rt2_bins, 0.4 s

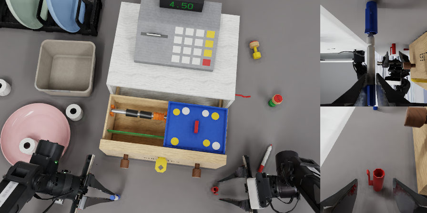R 184 -180 35, -12 86 -49, 99 14 0, 44. L 148 115 102, -16 -88 -46, 99 -17 -1, 9. Camera 160 5 907, 28 0 -96, 6 -100 2

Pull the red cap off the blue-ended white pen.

0 130 120 135 129 129 128 109 128 128 116 128 128 128 255
